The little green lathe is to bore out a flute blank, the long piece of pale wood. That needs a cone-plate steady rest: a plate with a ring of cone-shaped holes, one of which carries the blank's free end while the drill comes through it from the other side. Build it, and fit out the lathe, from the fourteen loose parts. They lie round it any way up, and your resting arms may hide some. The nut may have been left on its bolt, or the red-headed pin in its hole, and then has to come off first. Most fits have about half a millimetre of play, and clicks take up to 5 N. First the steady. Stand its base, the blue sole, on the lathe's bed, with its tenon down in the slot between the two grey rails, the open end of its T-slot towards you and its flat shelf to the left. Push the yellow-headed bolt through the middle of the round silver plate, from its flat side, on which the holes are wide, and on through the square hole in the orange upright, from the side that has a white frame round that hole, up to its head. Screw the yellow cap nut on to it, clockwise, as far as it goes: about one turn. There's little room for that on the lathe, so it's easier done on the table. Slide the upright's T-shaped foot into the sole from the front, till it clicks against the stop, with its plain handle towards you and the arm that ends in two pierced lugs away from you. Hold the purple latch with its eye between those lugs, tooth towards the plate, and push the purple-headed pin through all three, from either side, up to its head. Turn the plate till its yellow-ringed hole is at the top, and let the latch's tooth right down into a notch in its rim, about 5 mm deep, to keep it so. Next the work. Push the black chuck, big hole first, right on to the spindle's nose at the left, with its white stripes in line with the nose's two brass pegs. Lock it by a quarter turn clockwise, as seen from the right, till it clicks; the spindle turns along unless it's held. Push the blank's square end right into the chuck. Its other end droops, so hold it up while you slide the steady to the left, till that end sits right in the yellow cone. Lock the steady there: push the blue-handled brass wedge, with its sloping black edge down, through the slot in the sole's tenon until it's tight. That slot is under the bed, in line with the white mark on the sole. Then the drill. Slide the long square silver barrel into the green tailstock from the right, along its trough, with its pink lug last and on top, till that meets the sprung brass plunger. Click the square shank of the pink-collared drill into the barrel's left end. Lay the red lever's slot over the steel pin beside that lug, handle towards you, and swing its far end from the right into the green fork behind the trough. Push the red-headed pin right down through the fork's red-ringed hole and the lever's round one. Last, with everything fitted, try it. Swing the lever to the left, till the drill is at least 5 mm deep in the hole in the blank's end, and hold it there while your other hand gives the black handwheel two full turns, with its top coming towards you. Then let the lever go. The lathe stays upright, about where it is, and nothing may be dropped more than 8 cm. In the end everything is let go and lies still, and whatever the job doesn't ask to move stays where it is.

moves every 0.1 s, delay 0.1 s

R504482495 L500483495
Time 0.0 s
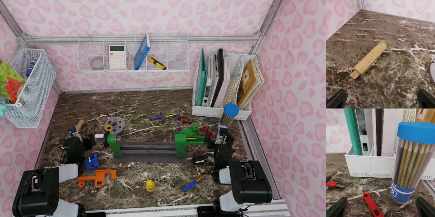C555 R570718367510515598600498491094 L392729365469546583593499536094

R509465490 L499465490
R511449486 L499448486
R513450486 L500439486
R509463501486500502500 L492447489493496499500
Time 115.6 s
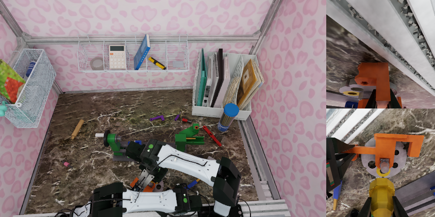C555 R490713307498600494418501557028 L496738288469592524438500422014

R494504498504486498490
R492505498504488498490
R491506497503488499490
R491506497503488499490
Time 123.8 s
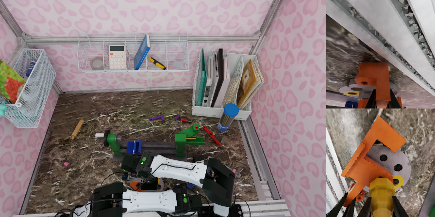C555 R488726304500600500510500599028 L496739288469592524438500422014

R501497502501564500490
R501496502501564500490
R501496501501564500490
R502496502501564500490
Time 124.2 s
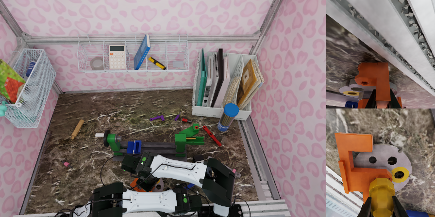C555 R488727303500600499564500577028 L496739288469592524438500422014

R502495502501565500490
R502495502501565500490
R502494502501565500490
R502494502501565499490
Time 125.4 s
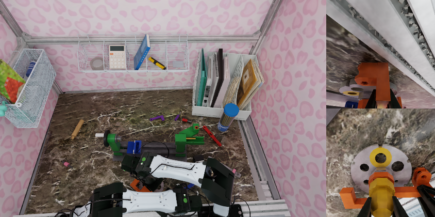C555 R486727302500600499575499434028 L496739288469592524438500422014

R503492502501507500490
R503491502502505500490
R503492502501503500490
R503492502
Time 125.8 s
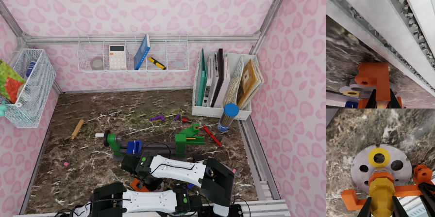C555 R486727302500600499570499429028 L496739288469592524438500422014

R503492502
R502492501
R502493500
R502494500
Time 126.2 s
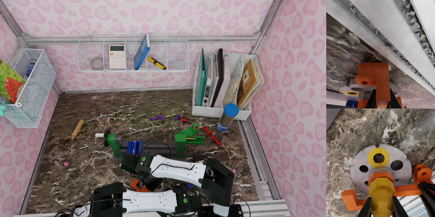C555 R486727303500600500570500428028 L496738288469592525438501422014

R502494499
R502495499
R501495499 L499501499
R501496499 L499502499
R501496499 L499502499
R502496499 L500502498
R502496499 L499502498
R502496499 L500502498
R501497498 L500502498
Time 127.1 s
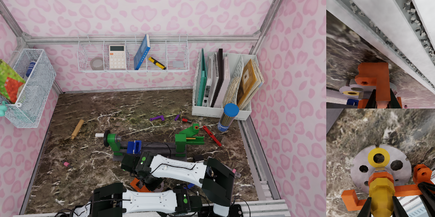C555 R486726303500600500570500428028 L496738289469591526437501422014

R501498498 L500503498
R501499499 L500503498
L499504498
L499504498
R501499499500500499534 L499504498
R501499499500500499534 L499504498
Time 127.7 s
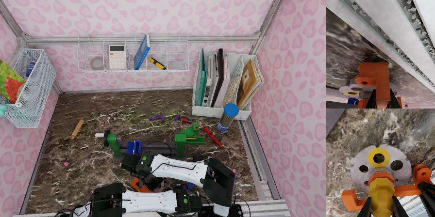C555 R486725303500600500570500428030 L496737289469591527437502423014

R500501500500500499529 L499504498
R493516504
R491527504
R490525505
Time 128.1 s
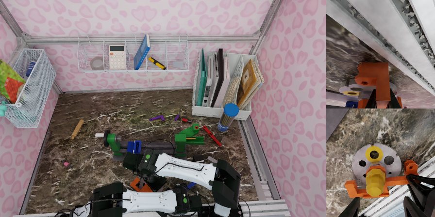C555 R489719302500600499570499428061 L496739288470592525438500422014

R490519505
R489510505502501503500
R490504505502502504500
R494501504501480503500
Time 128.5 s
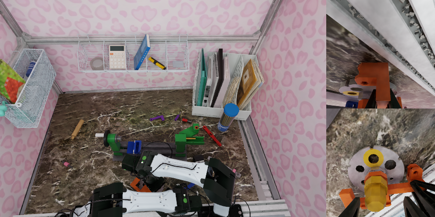C555 R488725302502600498570497428061 L496739288470592525438500422014

R497501502501457502500
R500501501500437501500
R501501500500427500500
R501500500500422500500
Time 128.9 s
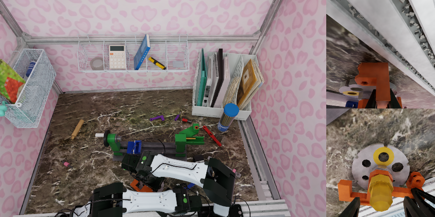C555 R487725303500600499591500458061 L496739288470592525438500422014

R501499500500419500500
R501499500500418500500
R501499500500417500500
R501499500500417500500
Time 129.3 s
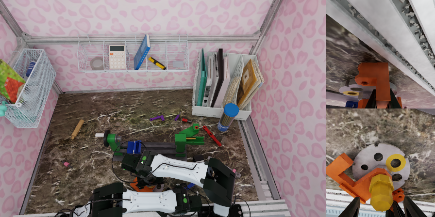C555 R487725303500600499595500532061 L496739288470592525438500422014

R501499500500417500500
R501500500500417500500
R502500500500417500500
R501500500500417500500
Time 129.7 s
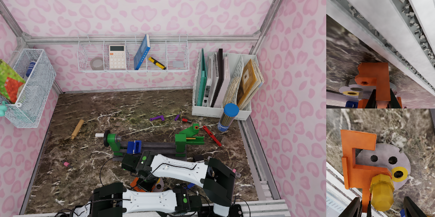C555 R488725304500600500544500590061 L496739288470592525438500422014

R501500500500417500500
R501499500500417500500
R501499500500417500500
R501499499499439500500
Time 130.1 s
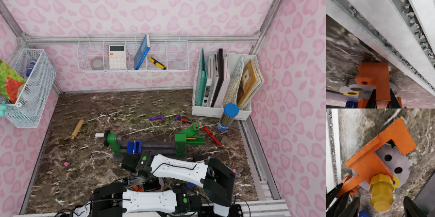C555 R488725305500600501468500595061 L496739288470592525438500422014

R501499499499462500500
R500499499499480500500
R500499499499490501500
R500499498498495501500
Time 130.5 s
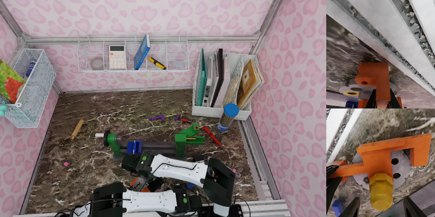C555 R488725306501600502434499575061 L496739288470592525438500422014

R500499498498497501500
R500499498
R500499498
R500499498
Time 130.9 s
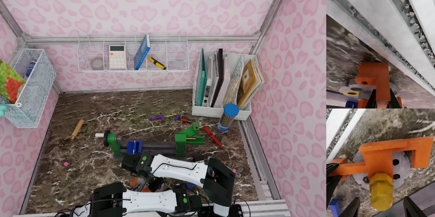C555 R487725306501600501430499572061 L496739288470592525438500422014

R500499498
hold
hold
hold
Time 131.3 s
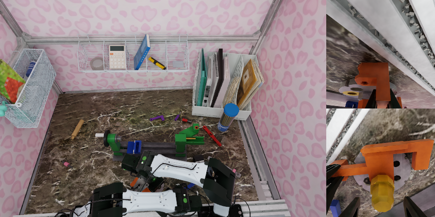C555 R487725305500600500430500571061 L496739288470592525438500422014

hold
hold
R501499500500501500460
R501499500500501500460
R501499500500501500460
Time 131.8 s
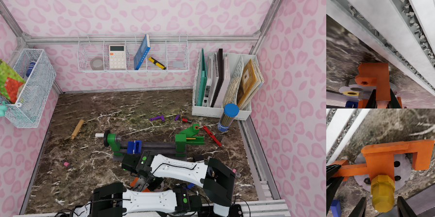C555 R487725305500600500430500571036 L496739288469592525438500422014

R502499499500501499472
R502499499500501499472
R502499500500500499472
R502499500500518499490
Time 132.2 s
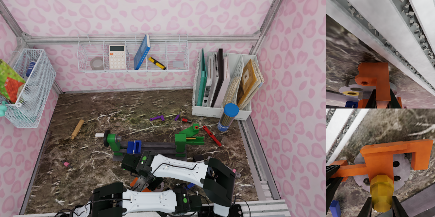C555 R487725305500600500430500572028 L496739288469592525438500422014

R502500500500536499490
R502500500500551499490
R502500500500559499490
R502500500500562499490
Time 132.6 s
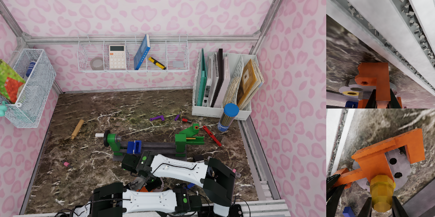C555 R487726305500600500456500590028 L496739288469592525438500422014

R502501500500564499490
R502501500500565499490
R502501501500566499490
R502501501500566499490
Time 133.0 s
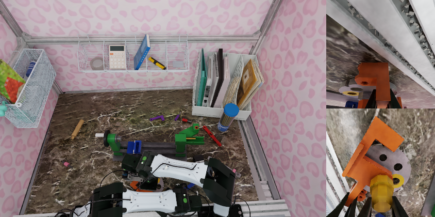C555 R488726304500600500515500599028 L496739288469592525438500422014

R502500501500566499490
R502501500500566499490
R502501501500566499490
R502501500500566499490
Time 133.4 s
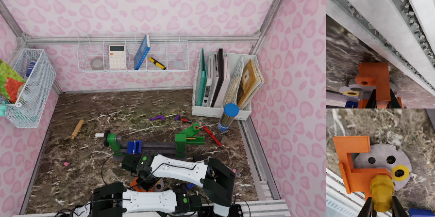C555 R487726303499600499570501571028 L496739288469592525438500422014

R502500501500566498490
R502500500500566499490
R502501500500566499490
R502501500500567498490
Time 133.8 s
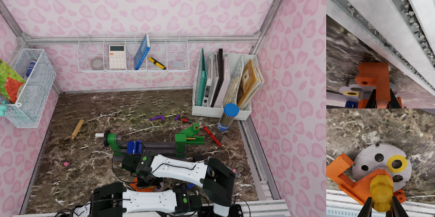C555 R487726303499600499599501516028 L496739288469592525438500422014

R503501501500567498490
R503501500499568499490
R502501500499572499490
R502501500499560499490 L504500501502496497490
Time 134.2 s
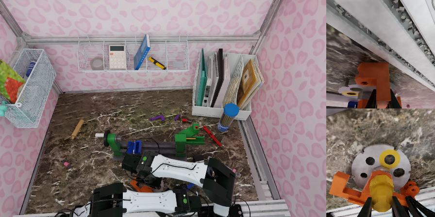C555 R487726303499600500594501467028 L495739288468591525433497425014

R501501500499547499490 L505500501502494495490
R501501500500535499490 L505500501502493495490
R501501500500527499490 L505500501502493496490
R502501500500524499490 L505500501502493496490
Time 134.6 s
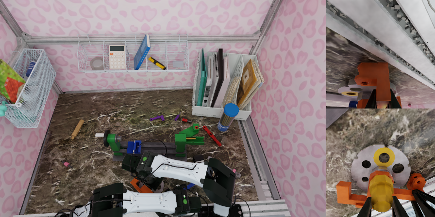C555 R486726303499600500583500444029 L495739288468591525433497426014

R502501500500522499490 L505500501502494496490
R502501501499522499490 L504500501501495497490
R502501501499520499490 L504499501501497497490
R503501501499519499490 L503499501500498498490
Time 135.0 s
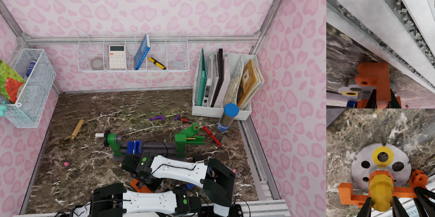C555 R486726302499600500580501440029 L495739288468591525436499424014

R503501501500517499490 L503499501
R503501501500515498490 L503499501
R503501501500515498490 L502499501
R503501501500514498490 L502499501
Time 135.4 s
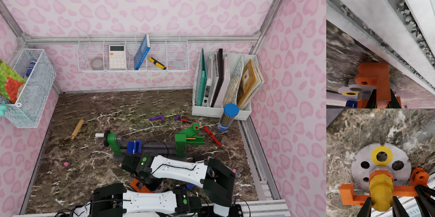C555 R486726302499600499578501437029 L495739288469591525437500423014

R503501501500514499490 L502499500
R503501501500514499490 L502499500
R503501501500514499490 L502499500
R503501501500513499490 L502499500
R503501501500513499490 L502499500
R502501501500513499490
R502501501500513499490
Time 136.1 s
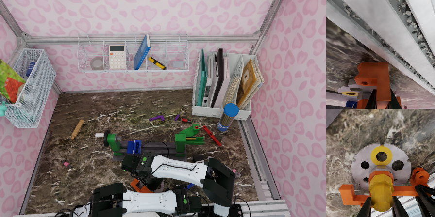C555 R486726302499600499577500437030 L496739288469592525437500422014

R501501501500513499490
R501501500500513499490
R501501500500513499490
R500501500500513499520 L499500500500501500520
R500501500500513499520 L499500500500501500520
R500501500500511500518 L500500501500503500516
R492501499 L497498498500511504500
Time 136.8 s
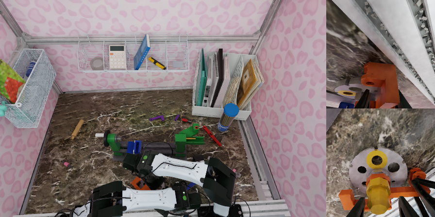C555 R489726303502600498568497426048 L496739289471593522446503416033

R490501499502496503500 L496498496500514505500
R490500499502494503500 L496498496500514506500
R490500500502493503500 L495499497500513505500
R492500501501493503500 L495499501500510505500
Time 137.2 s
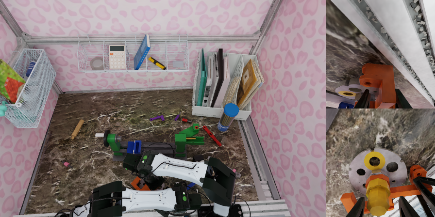C555 R488727303502600498564497423048 L497739288472593522445503417033

R495499501501494502500 L495499503500508505500
R497499501501494501500 L495500503500506504500
R498499501500494501500 L496500502500504503500
R499499500500494501500 L498501501
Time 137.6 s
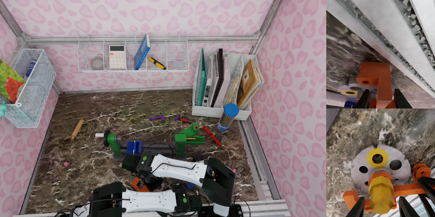C555 R487727303500600499565499424048 L496738288470592524439501421033

R499499500500494500500 L498501500
R500499500500494500500
R500499500500495500500
R500499500500496500500
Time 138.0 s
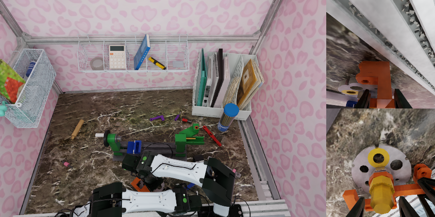C555 R486727303500600499566499425048 L496738288470592525437500422033

hold
hold
hold
hold
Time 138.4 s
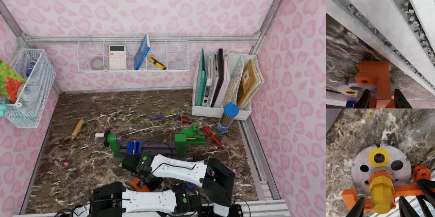C555 R487727303500600499569499427048 L496738288470592525437500422033

R500489500 L503492497
R501479500 L506482495
R501471500 L510474493
R504468499 L513469491
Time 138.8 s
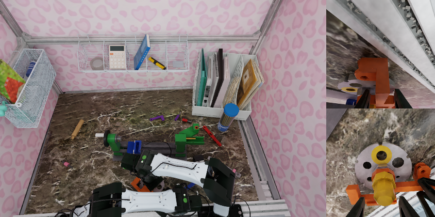C555 R485723304499600500569501427048 L496736288469592525437500422033

R515464512497504497500 L498469489500491497500
R524460525495507496500 L483470488501484496500
R524467522491502500510 L471473490502478494500
R521479510487496504510 L468473492502475491500
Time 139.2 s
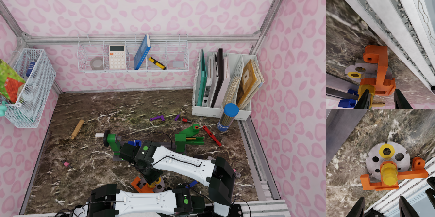C555 R486711309497600500566502425050 L496727286471592525443504418033

R512499489484489508513 L468477496503474488491
R501506479483486513508 L470483500503473488491
R497514479483487517509 L472488505503473487490
R492517483484489521505 L476490510504473485495
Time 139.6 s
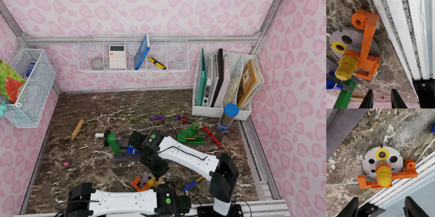C555 R490711310494599485572494430065 L483719285473593523462512408024

R492522490484493523500 L478492514504473484492
R491525494484496525500 L480492516504473483494
R491528498486499525500 L483493518504474482492
R490530499487501524500 L484493520505474482495
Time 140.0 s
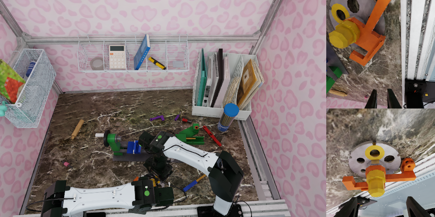C555 R492721307482593467576492436069 L472715288479595522488520403014

R488517500492501520500 L485493523505475483495
R487505501496500515500 L486493526505475483500
R488498501499500511500 L487492530505475484493
R492498500498500507500 L487491532505475484500
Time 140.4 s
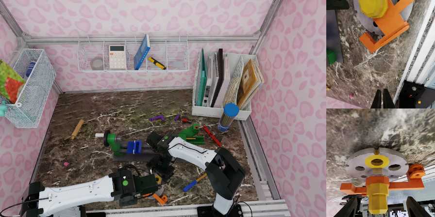C555 R491727307470587460576497435069 L463713295486597522516524404002

R496499498498501505500 L488489535505476484500
R498499498498501503500 L487487537505477485500
R499500497498501502500 L495491527504484488500
R499499499 L497490528502486489500
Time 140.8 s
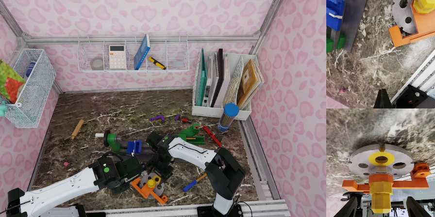C555 R490727307467585459577499436069 L455709305492597524543525413000

L497489531501486489500
L497488532501486489500
L498482536501487487500
L500479538501489486500
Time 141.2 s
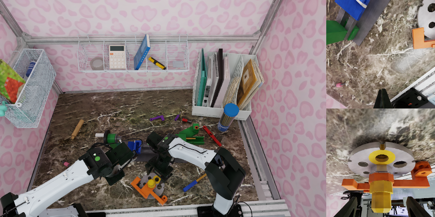C555 R489727306465584458577500436069 L449707312492597522559522422000

L498479540500489486500
L497483539499490486500
L498488535498492487500
L498490531498493488500
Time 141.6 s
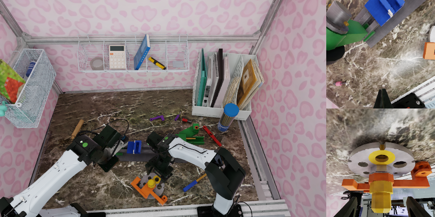C555 R490727306465584458576500436069 L443702323499598522573515434000

L501490527499496489500
L502490522501496490500
L501491518502496491500
L501492516502496492500
